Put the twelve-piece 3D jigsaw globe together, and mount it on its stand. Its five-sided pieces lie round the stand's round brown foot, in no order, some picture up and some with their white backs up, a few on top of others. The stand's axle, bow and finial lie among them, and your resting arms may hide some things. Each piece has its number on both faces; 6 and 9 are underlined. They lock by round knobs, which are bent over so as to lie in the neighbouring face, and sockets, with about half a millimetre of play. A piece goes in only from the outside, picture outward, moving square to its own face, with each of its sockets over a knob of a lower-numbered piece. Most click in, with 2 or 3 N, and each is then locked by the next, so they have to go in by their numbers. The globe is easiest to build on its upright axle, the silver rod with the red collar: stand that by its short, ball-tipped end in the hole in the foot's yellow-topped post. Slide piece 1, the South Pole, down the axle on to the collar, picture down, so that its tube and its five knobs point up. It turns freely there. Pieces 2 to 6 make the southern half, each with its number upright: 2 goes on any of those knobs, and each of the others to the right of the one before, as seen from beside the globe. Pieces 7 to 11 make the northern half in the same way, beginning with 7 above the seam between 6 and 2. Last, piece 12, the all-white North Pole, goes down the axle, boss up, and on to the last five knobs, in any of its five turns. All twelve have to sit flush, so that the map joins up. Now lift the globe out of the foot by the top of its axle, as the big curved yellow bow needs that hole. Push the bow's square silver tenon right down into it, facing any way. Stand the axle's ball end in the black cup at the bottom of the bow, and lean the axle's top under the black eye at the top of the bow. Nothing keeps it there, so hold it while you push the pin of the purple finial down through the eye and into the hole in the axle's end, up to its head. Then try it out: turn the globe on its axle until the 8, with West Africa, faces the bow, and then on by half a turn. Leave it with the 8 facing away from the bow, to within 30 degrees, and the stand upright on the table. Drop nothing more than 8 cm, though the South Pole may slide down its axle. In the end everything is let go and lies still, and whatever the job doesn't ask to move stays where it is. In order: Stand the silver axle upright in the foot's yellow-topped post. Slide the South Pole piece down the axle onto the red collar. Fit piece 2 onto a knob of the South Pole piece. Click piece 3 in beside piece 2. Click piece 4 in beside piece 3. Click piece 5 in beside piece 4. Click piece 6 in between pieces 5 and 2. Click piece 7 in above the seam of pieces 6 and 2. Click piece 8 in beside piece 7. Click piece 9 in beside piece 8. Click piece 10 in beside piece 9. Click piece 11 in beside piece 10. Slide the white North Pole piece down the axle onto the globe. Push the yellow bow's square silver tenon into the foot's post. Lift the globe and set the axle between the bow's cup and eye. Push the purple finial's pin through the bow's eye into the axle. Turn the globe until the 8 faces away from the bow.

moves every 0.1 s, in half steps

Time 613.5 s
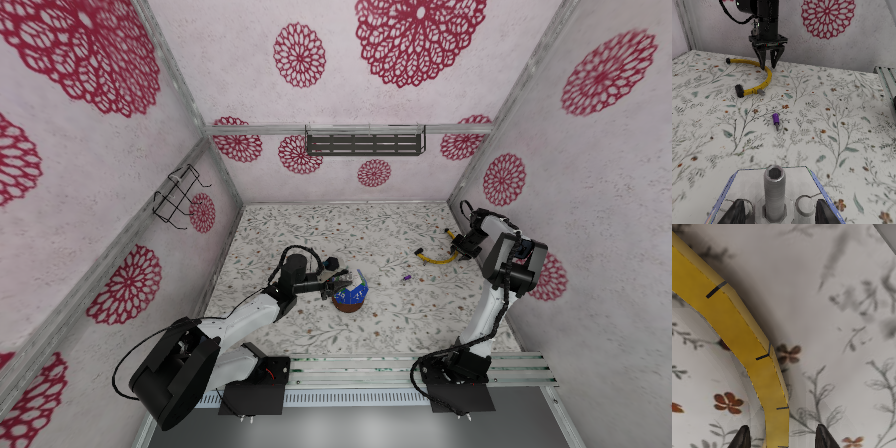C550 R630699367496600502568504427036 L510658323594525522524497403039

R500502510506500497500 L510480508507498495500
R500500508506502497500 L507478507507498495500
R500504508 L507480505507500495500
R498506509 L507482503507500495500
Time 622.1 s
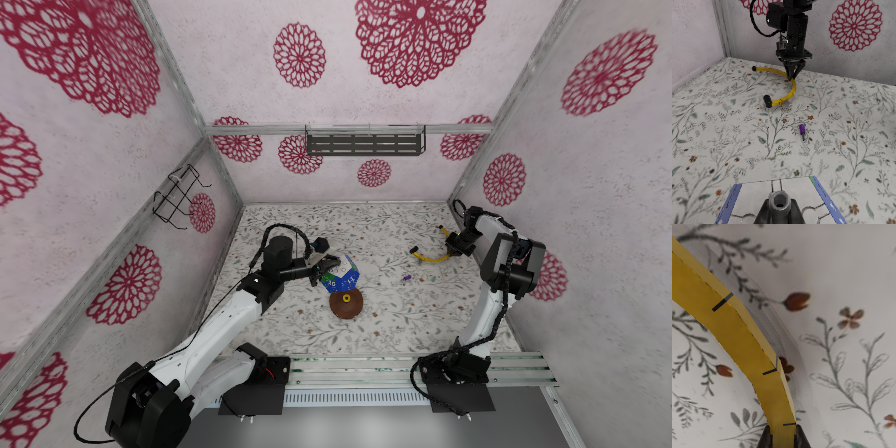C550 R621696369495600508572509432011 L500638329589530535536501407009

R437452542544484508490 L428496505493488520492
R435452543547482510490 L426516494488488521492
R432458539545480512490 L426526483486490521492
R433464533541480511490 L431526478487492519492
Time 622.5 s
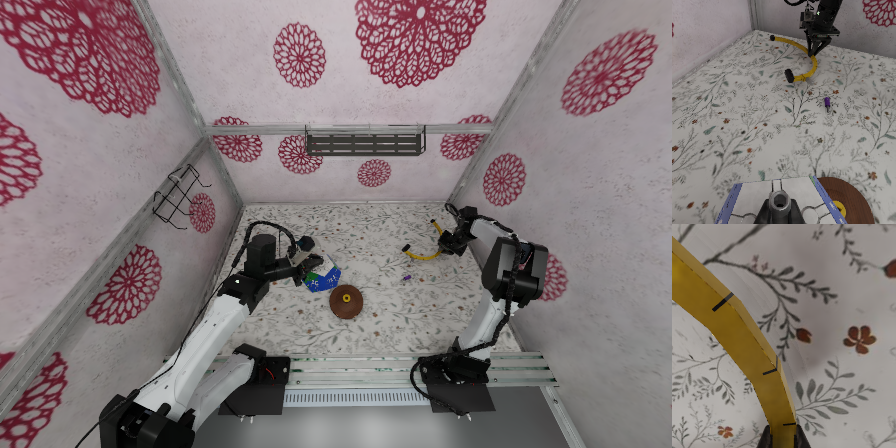C550 R611693372490597522577522440011 L487641330581540543547502411009

R431460531543478512490 L431524470487492517492
R428456530545476512490 L434524464486492515492
R431454525545478512490 L440524460484494513492
R429450523545476512490 L442530450480494512492
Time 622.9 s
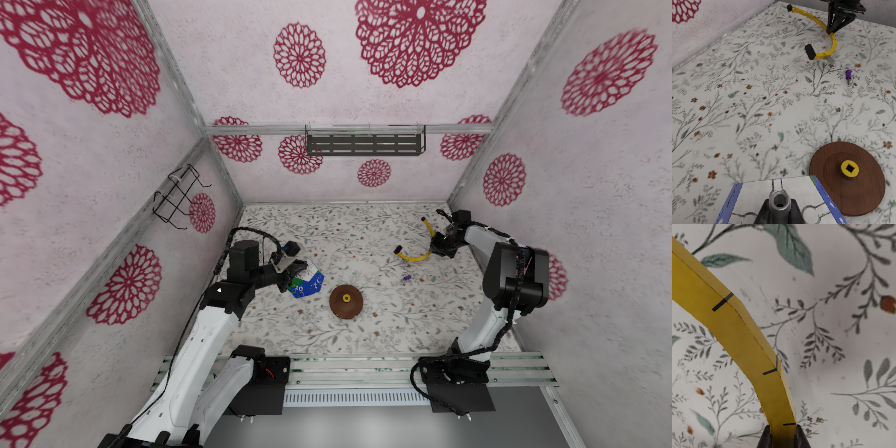C550 R600692372482593533580533450011 L474644327572548550555504417010

R425448522547474512490 L442536442476494511492
R430450519545476512490 L450536438475494509492
R423446512547472514490 L474526448480502504492
R416444508550470515490 L499518462482508499492
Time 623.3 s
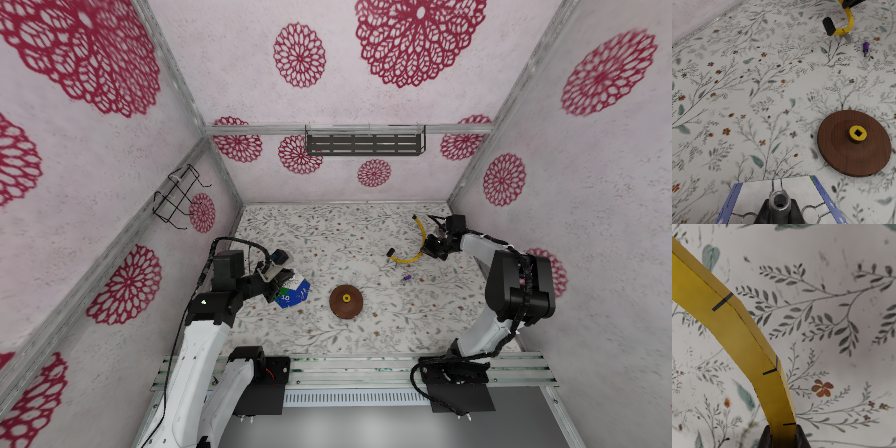C550 R590690371474587543582543463011 L465648322564556553561505421010

R432446509545474512490 L509514474483510495492
R428442505547472514490 L513508481486510492492
R425440502550470515490 L512504486488508492492
R435446500545474512490 L512504486488508492492
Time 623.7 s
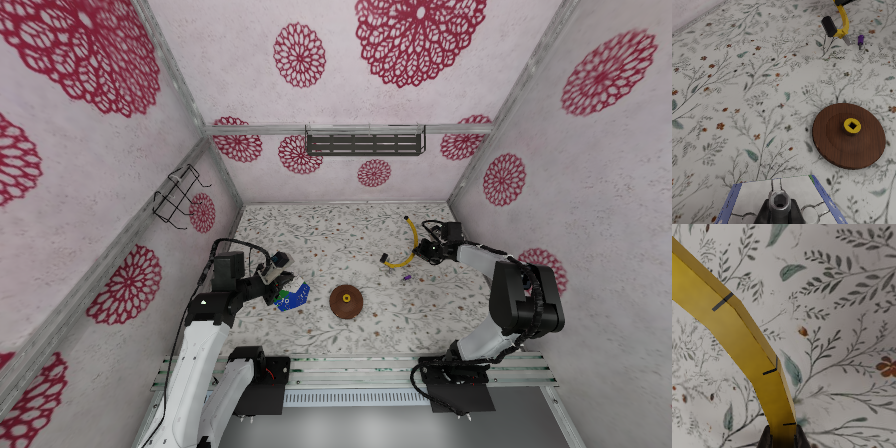C550 R580688367464579550583551478011 L465649321565557550560503420010

R426440498547470514490 L512502488488506492492
R422434498552468515490 L508498490493504493492
R439440501545472514490 L507492495497504496492
R431434503546468516490 L504492497
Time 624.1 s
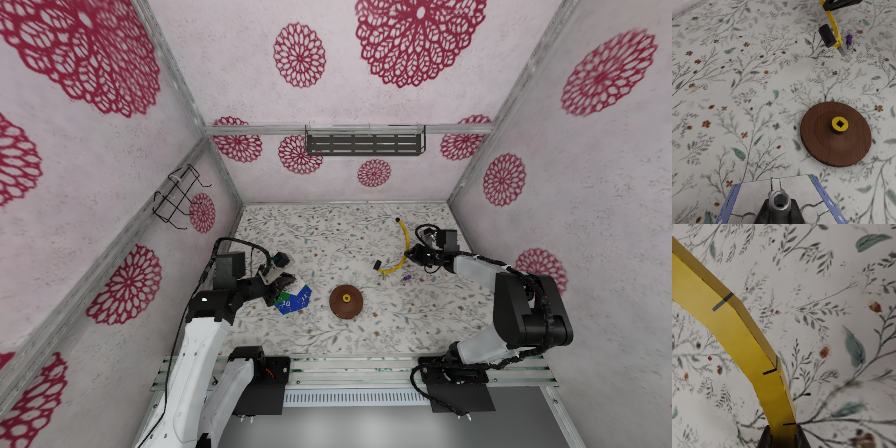C550 R570686364454570554581558494011 L466649319567558546558498418010

R428428509550466517490 L502496500
R414422506554460518490
R405416506557458520490
R405408516559456520490
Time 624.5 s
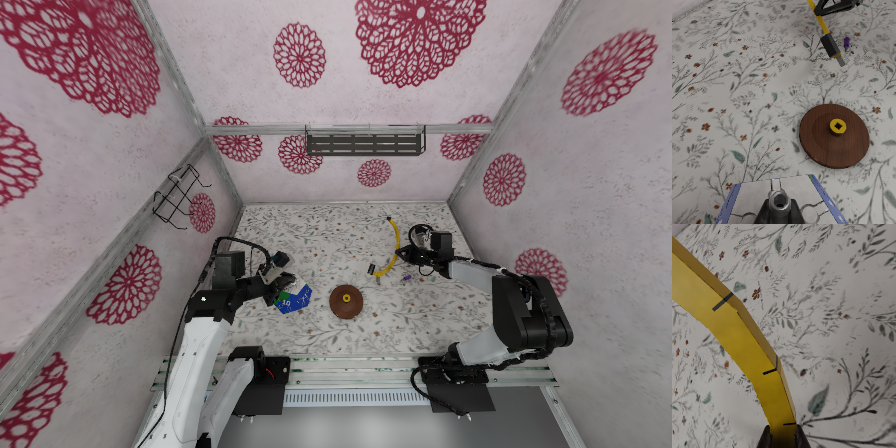C550 R559681364441558556576563515011 L467649319568557546557498418010

R408404517559456520490
R409406515557456520490
R409412513555456520490
R410416509555456520490
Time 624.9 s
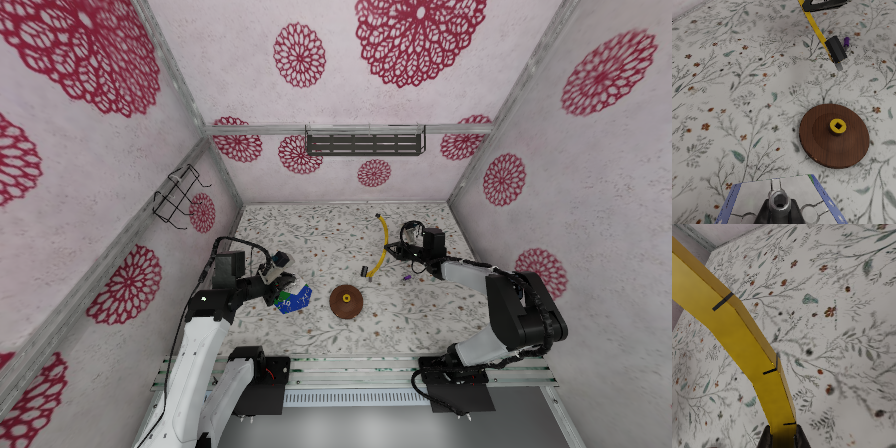C550 R546674365427543553566564539011 L467649319568557546557498418010

R412414506555454520490
R414410498557454520490
R415408492557454520490
R419412481557454520490
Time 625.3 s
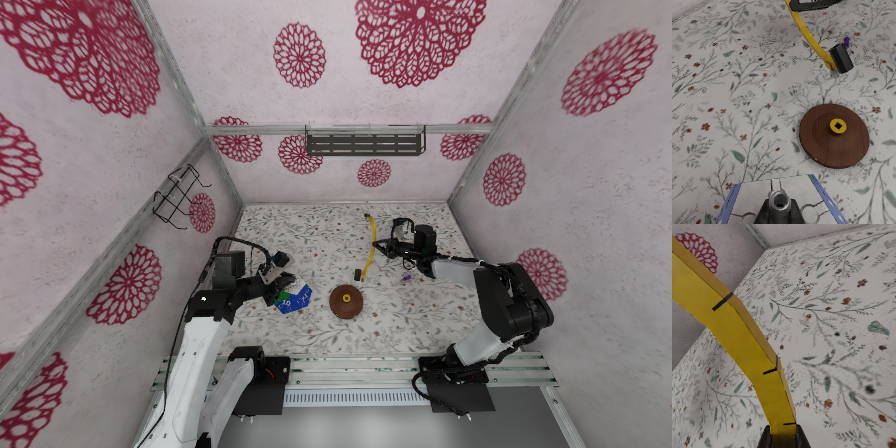C550 R533667364415529543551561561011 L467649319568557546557498418010

R420416474557454520490
R425422467557454520490
R428424463557454520490
R435430457555456520490
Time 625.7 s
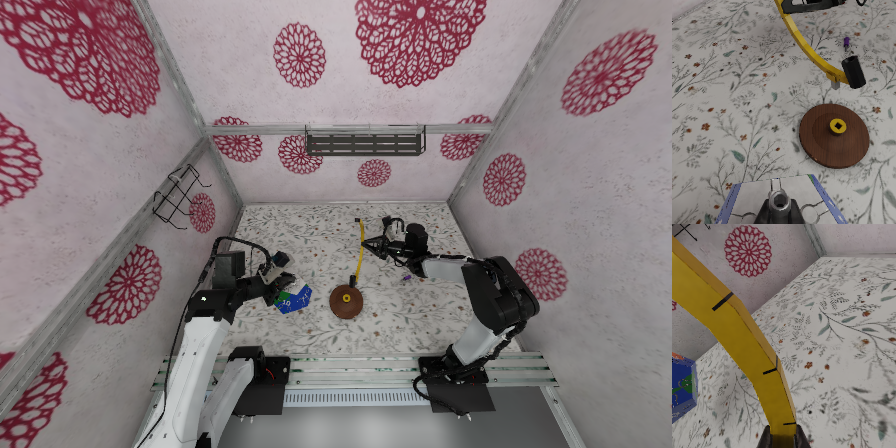C550 R521661360405516528532552579011 L467649319568557546557498418010

R445434457550460519490
R458442463546468516490
R467448465541472515490
R474456470537476513490
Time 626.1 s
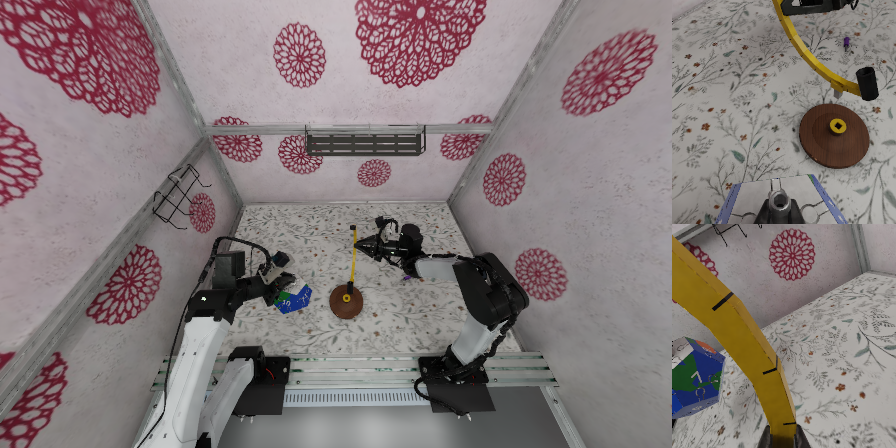C550 R514656355401507516517542589011 L467649319568557546557498418010

R477462474533480512490
R486468480528484509490
R491474485524488508490
R494478489522490506490
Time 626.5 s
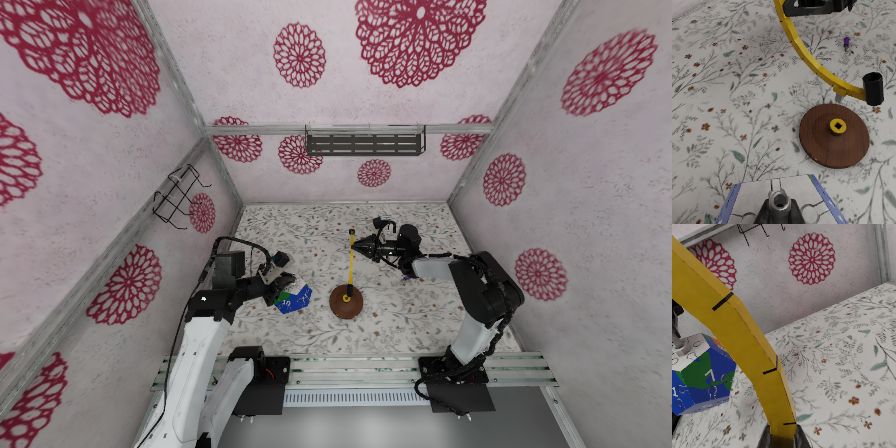C550 R511655353401504510511538592011 L467649319568557546557498418010

R496488491520494507490
R496494491517494505490
R499498492517494505490
R499502492515496505490
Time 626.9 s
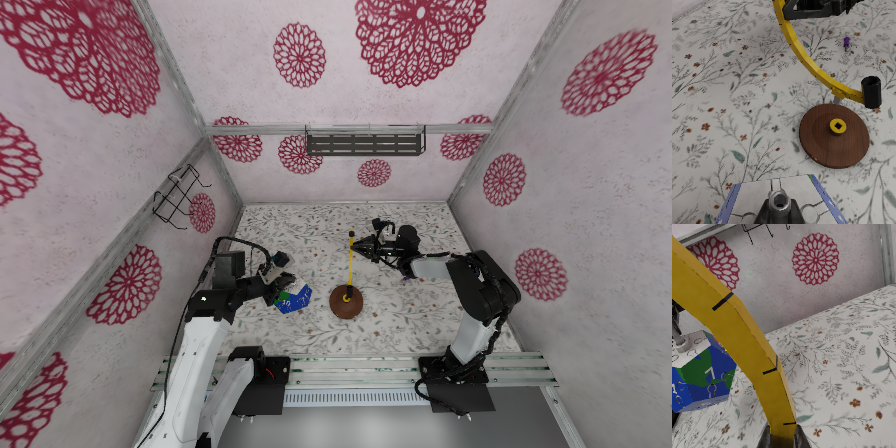C550 R511656353400503508509536593011 L467649319568557546557498418010

R500500492515496505490
R500494492515496505490
R502490489513496504490
R502490489513496504490
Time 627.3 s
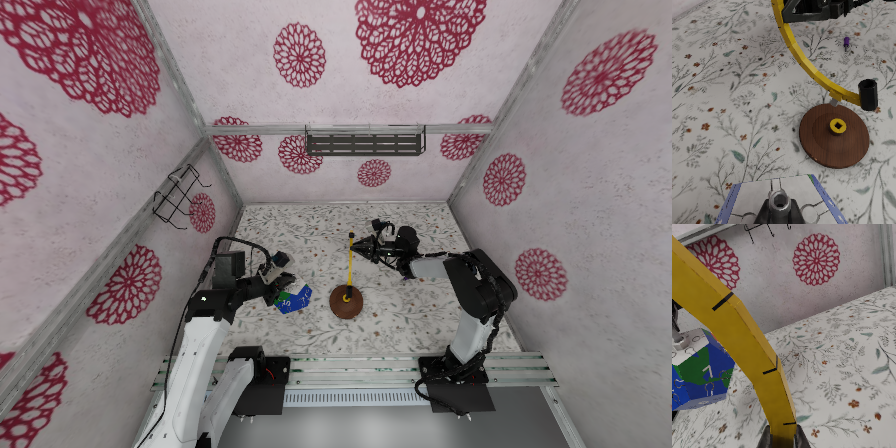C550 R511656353400502508508534594011 L467649319568557546557498418010

R502492489513496504490
R502492491513498504490
R502494491511498502490
R501498494507498503490
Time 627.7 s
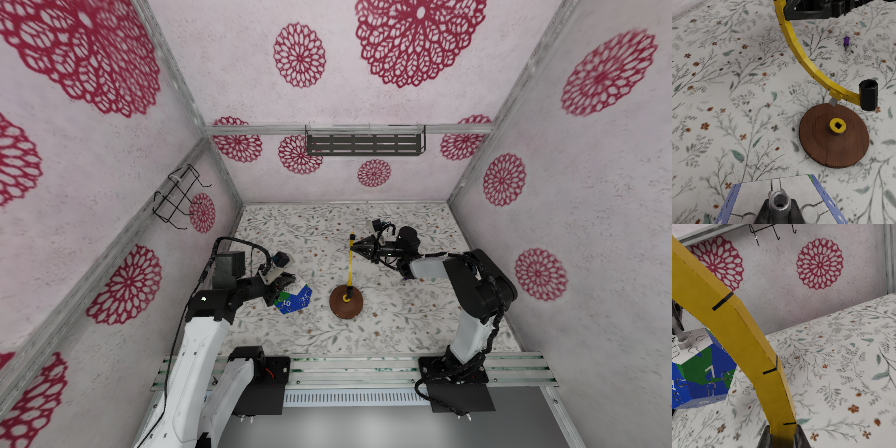C550 R511656352400501507507530595011 L467649319568557546557498418010

R501498496
hold
hold
R500504502
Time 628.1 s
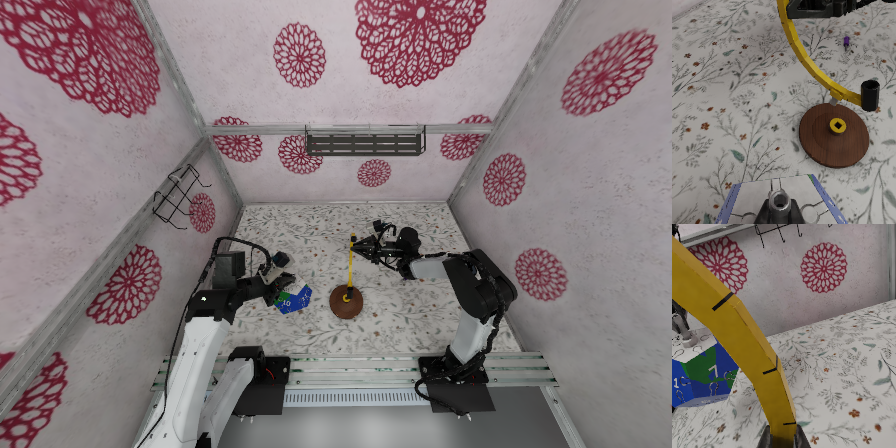C550 R511655352400500506505528596011 L467649319568557546557498418010

R500504502
R500504502
hold
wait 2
R501508494496506499490
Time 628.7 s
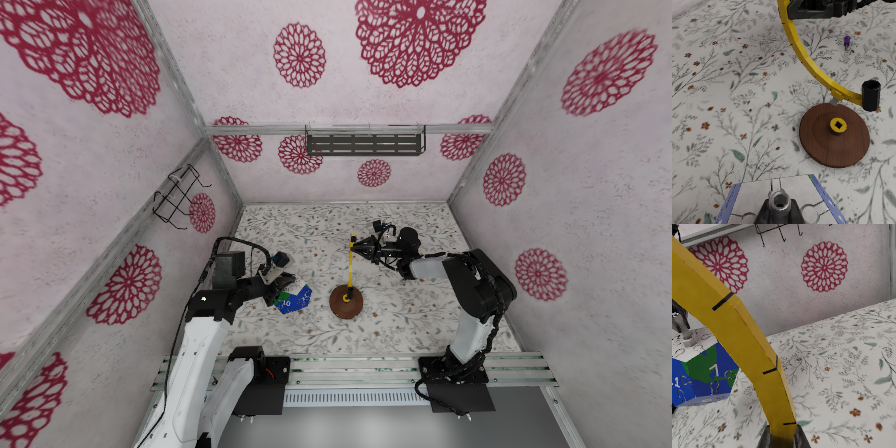C550 R511655351400500506505528596011 L467649319568557546557498418010

R500516488496508501490
R501518482498512500490
R497506482503514504490
R499494492507512503490
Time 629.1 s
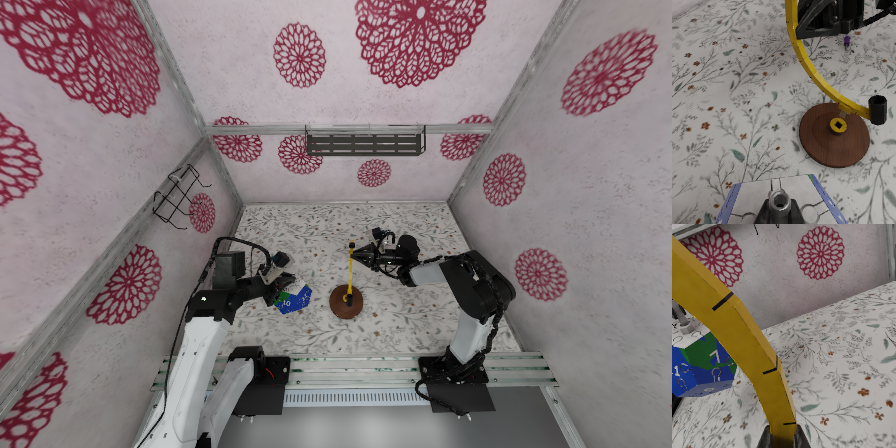C550 R511661348400502508508534594011 L467649319568557546557498418010

R499486496509514504490
R500482498509514506490
R501482494509512506490
R499482496509510506490
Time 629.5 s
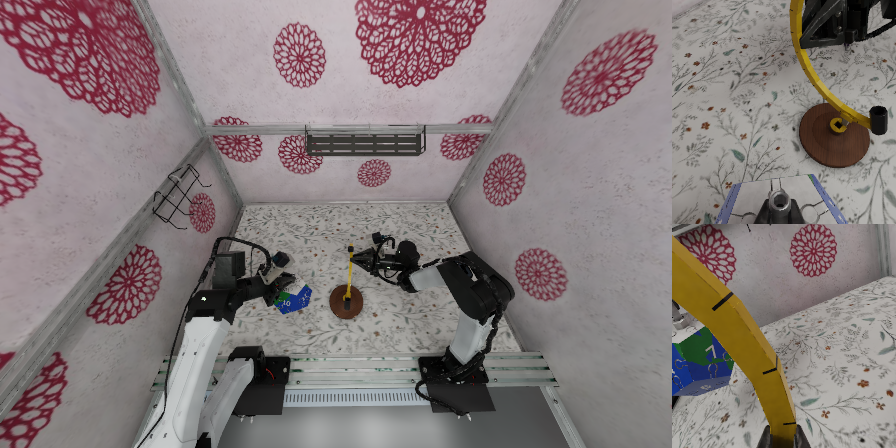C550 R511664346401503513513535593011 L467649319568557546557498418010

R500484502511508506490
R501482506511506504490
R499486506509504504490
R499492506507504503490
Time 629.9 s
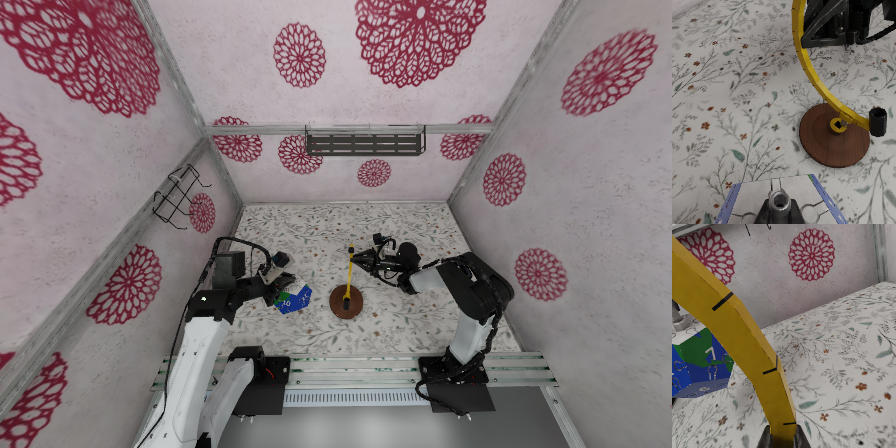C550 R511664345401501514514533593011 L467649319568557546557498418010

R499494506507504503490
R499494506507504503490
R499492506506504501490
R499492504504504501490
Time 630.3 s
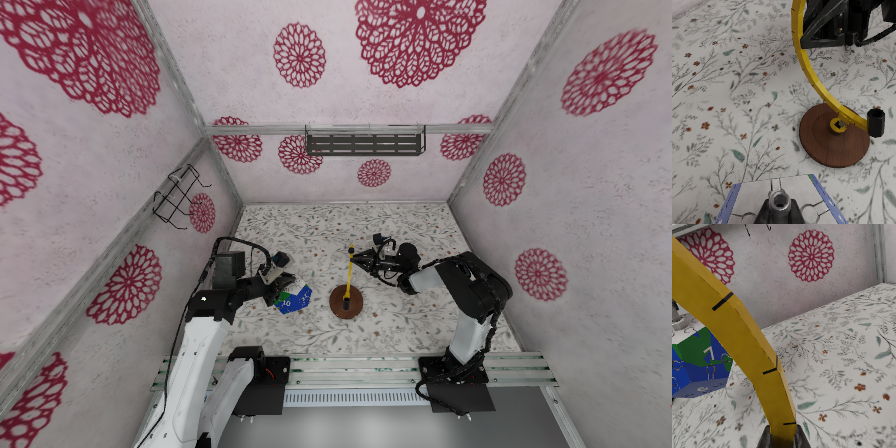C550 R511664346401501515514532594011 L467649319568557546557498418010

R499492504
R499492504
R500492502
R500492502
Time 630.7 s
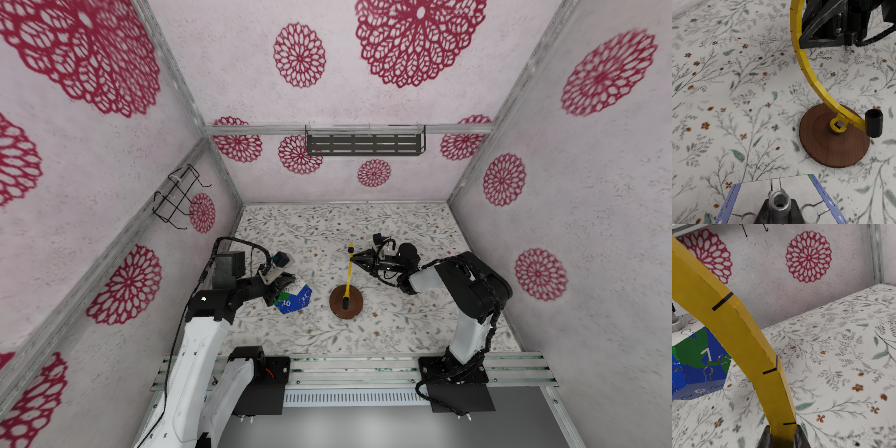C550 R511664346401501516515532593011 L467649319568557546557498418010

R500492502
R500492500
R500492498
R500492498
R500492498
R500492500
R500494500
R500494500
R500494500
R500494500
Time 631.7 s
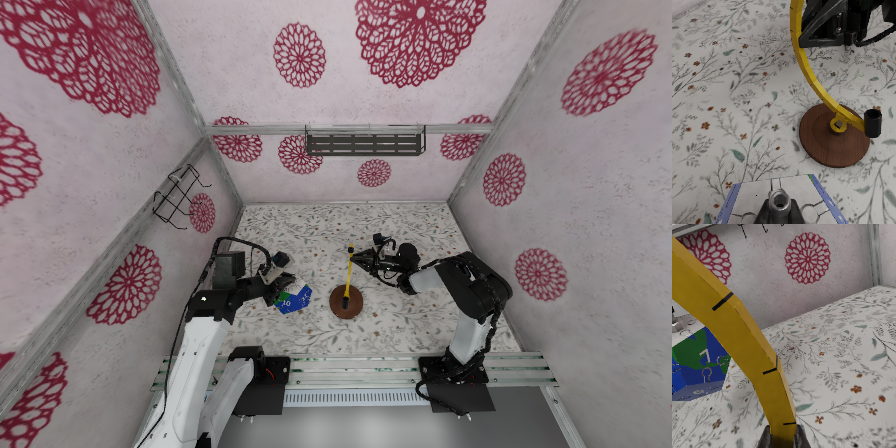C550 R511663346401500516516532594011 L467649319568557546557498418010

R500494500
hold
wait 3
R498500498502498502490
R496496499504496501490
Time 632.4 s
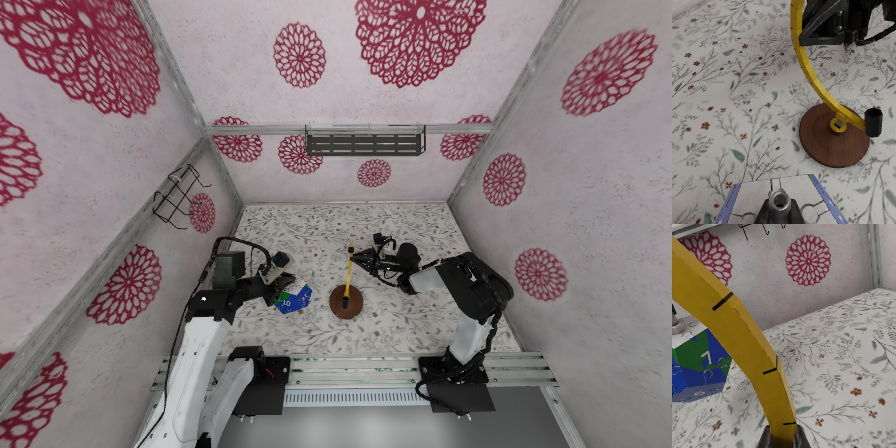C550 R511663346401500516516531594011 L467649319568557546557498418010

R498500500
R500504502502498502490
R502506502
R503510504
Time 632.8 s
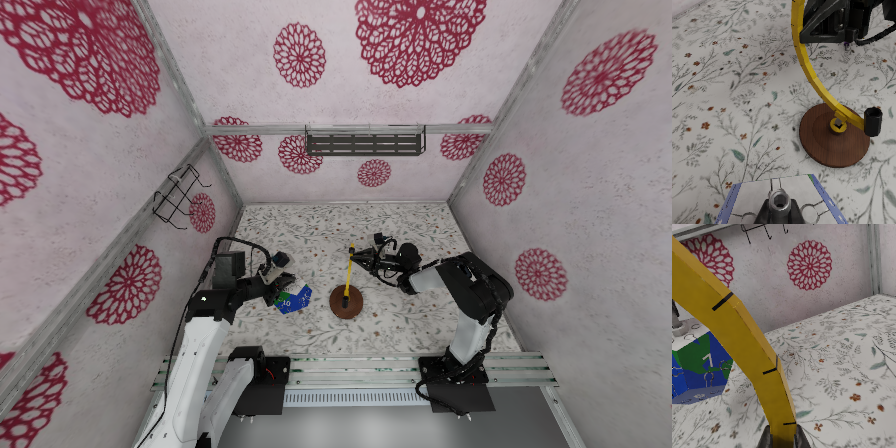C550 R511661346401498516515528595011 L467649319568557546557498418010

R502516502
R502520502
R502524502
R505528503495498497490
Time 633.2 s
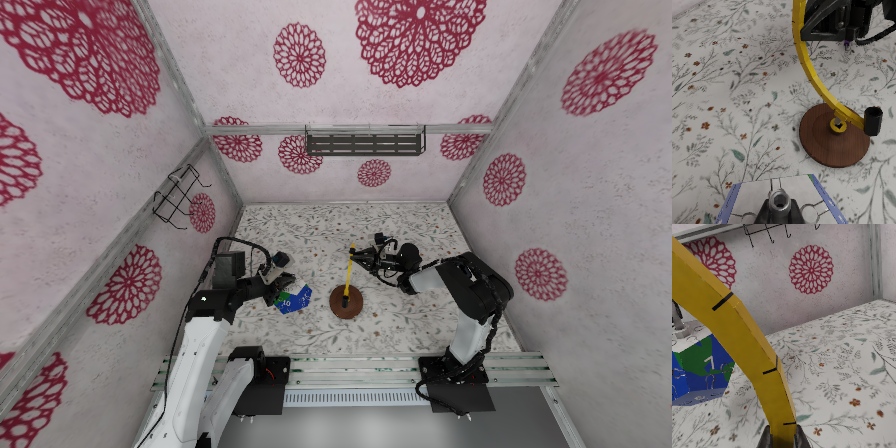C550 R511660346401497516515526595011 L467649319568557546557498418010

R502530502493498497490
R502532502493498497490
R500532500493498497490
R498532498493496495490
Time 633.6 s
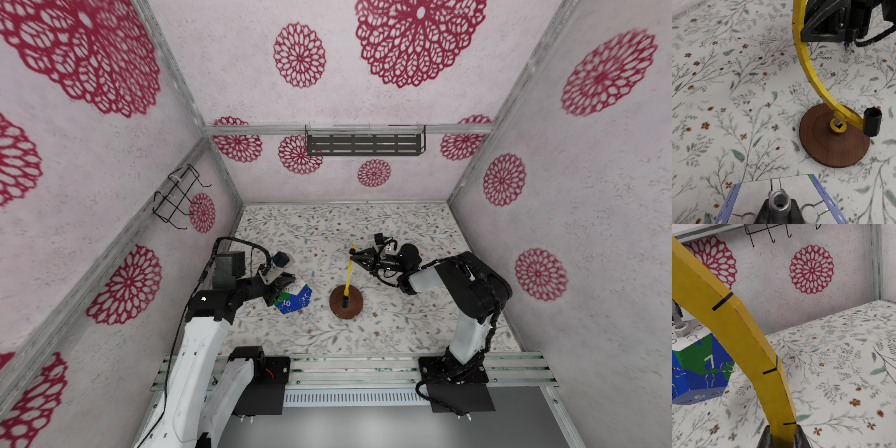C550 R511661346401497516514526595011 L467649319568557546557498418010

R500530498493496495490
R500532500491498496490
R502532500491498496490
R502532500491498496490
R502532502491498496490
R502532502491498496490
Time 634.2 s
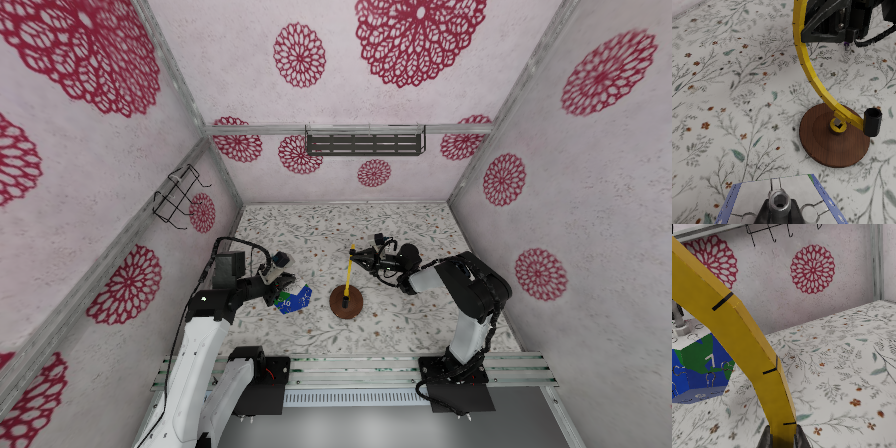C550 R511661346401497515514526596011 L467649319568557546557498418010

R502532502491498496490
R500528500491498496490
R500518500495500497490
R500512500
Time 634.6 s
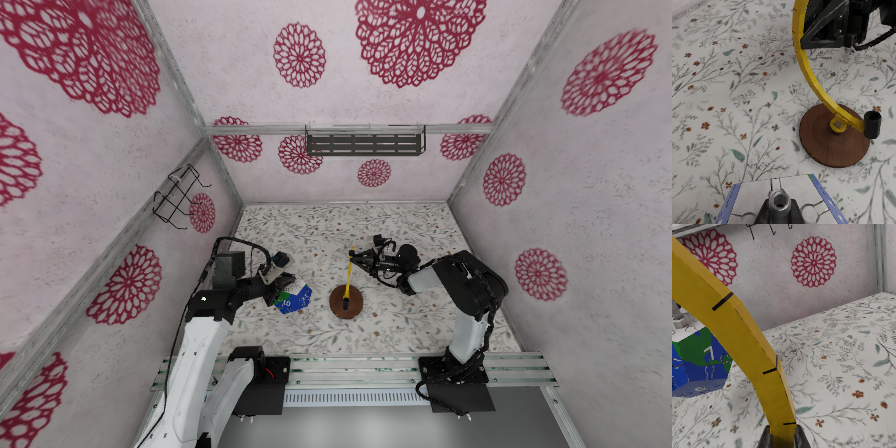C550 R511664345401498514513528595011 L467649319568557546557498418010

R500510500
R500508502
R500508502
R500508502
R500508502
R500508502
R502506500
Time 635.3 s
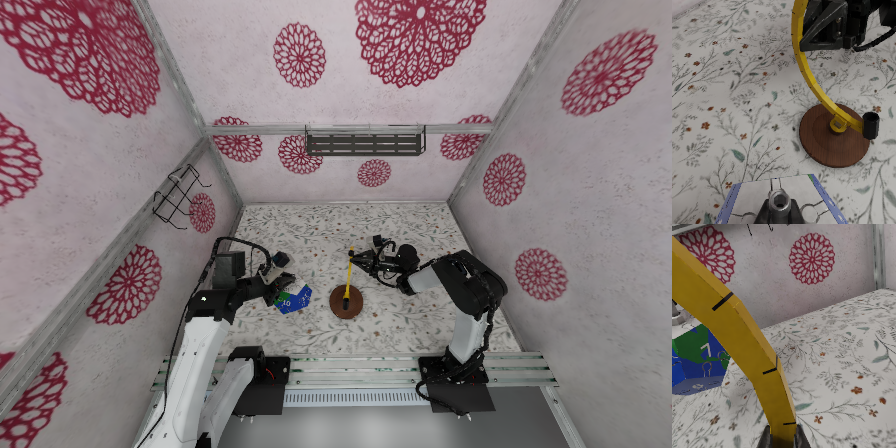C550 R511665346401500515514529595011 L467649319568557546557498418010

hold
R502496498
R500494498
R499494496
R499494496
R500494498
R500494498
R500494498
R500494500
R500494500
R500494500
R500494500
R500494500
R500494500
R502504502
R507512503
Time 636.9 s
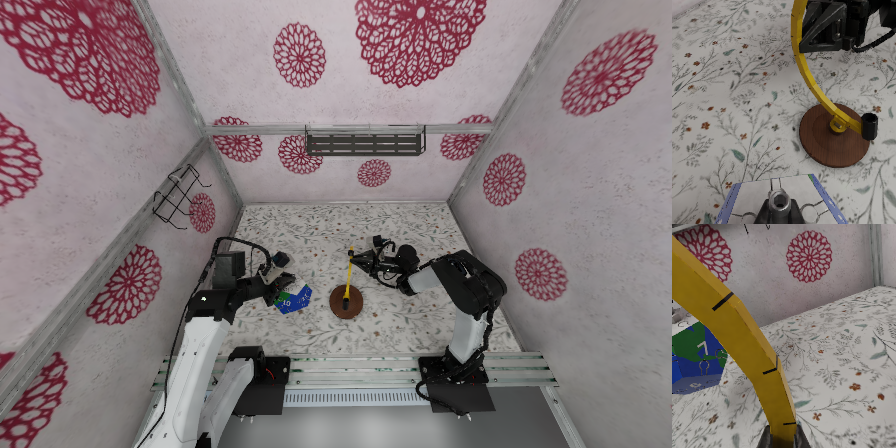C550 R511666346401500516515529594011 L467649319568557546557498418010

R506514501
R504520501
R504526501
R505530503
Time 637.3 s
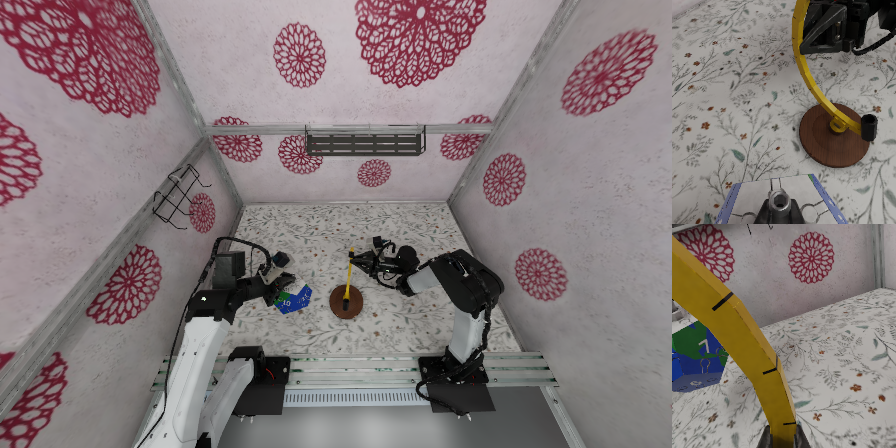C550 R511667346401499515514528595011 L467649319568557546557498418010

R505530503
R505528503
R504524501
R505520503
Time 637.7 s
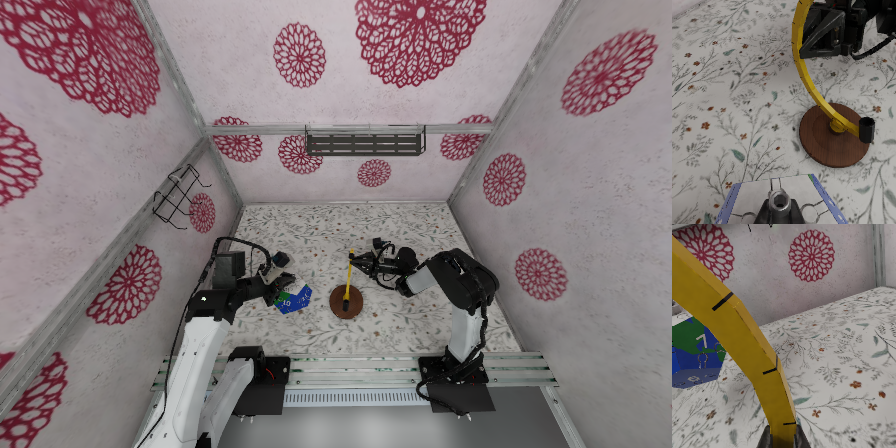C550 R511668345401499515514528595011 L467649319568557546557498418010

R505518503
R505518503
R505518503
R505516503
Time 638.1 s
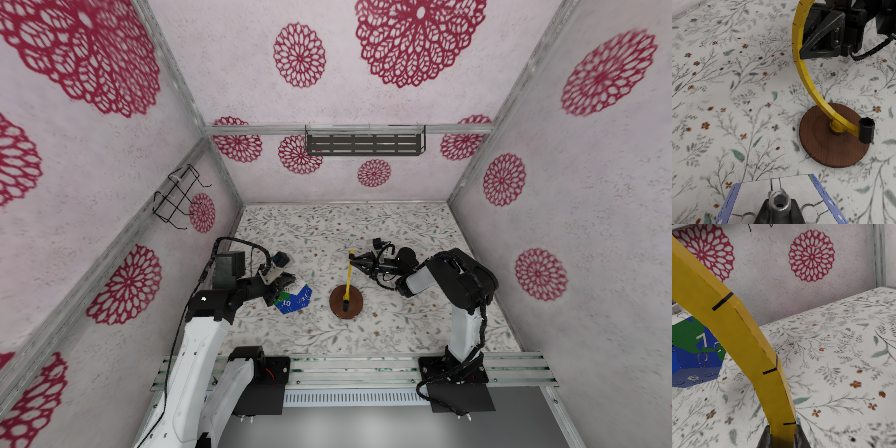C550 R511669345401499515514528595011 L467649319568557546557498418010

R503510504
R503506504
R503504504
R503504504
R503504504
R503504504
R503504504
R503504504
R503504504
R502504502
R502504502
R502504502
R502504502
R502504502
R502504502
R503502506498502500490
R504500511500504500490
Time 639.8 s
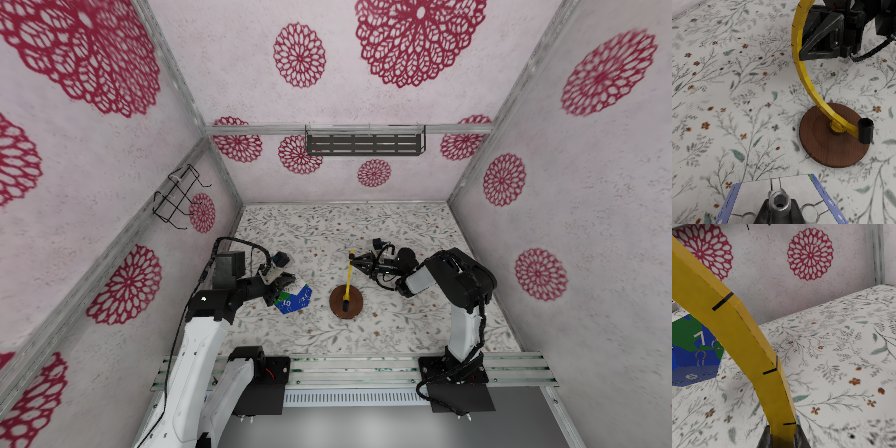C550 R511670346401499515514529595011 L467649319568557546557498418010

R508498519502508500490
R509496525504510501490
R509496529506510501490
R510494531508510500490
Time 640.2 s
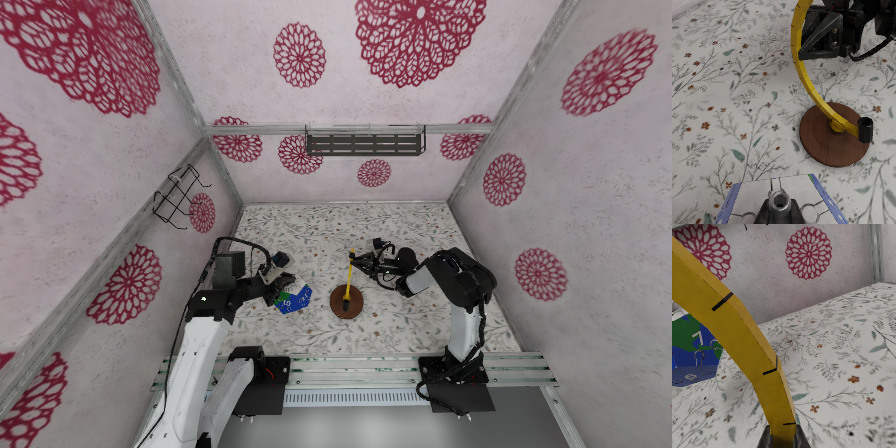C550 R511670346401499515514530594011 L467649319568557546557498418010

R510494533508510500490
R511494537508510500490
R511494539508510500490
R512494543508512500490
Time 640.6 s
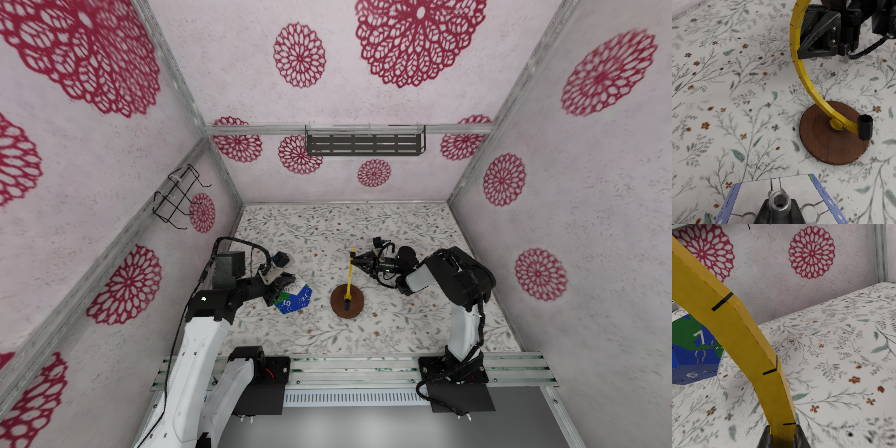C550 R512670347401499513512530595011 L467649319568557546557498418010

R514494544508514500490
R514494544508516500490
R515494546508516500490
R513494548508516500490
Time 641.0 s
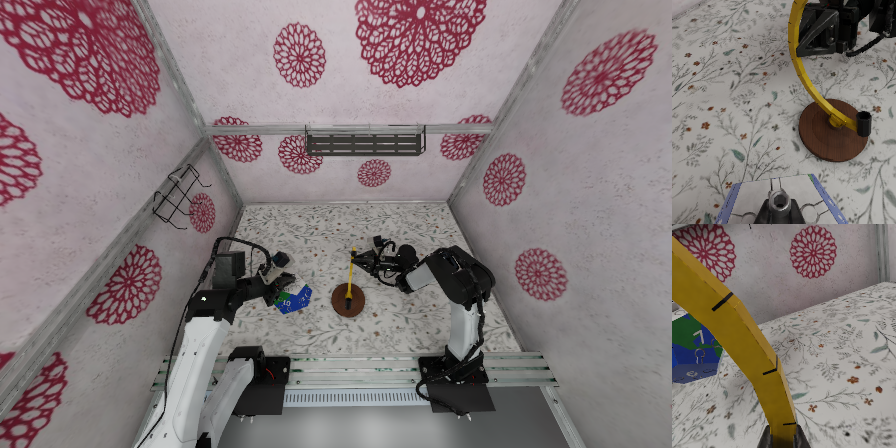C550 R512670348401499511511530595011 L467649319568557546557498418010

R510494541506514501490
R506496531506512501490
R503496526504512501490
R502496524504510499490
R502498520502510500490
R499500518502508500490
R501500518502508500490
R501500518502508500490
R501500518502508500490
R501500518502508500490
R501500518502508500490
R501500518502508500490
R501500518502508500490
R501500518502508500490
R501500518502508500490
R499500518502508500490
R499496527504512501490
R498494535506514501490
